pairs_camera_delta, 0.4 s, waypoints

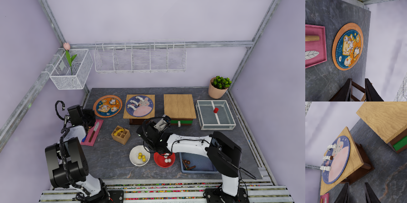R 1 122 864, -4 -42 91, 69 65 33, 25. L -364 68 922, 0 -29 96, -3 -96 -29, 22. Camera 887, -1 -64 -77

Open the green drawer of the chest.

R: position x=+96 y=+29 z=+15 rotation rx=-9.4 ry=+9.8 rz=-27.2 grip=+11 | L: grip=+1
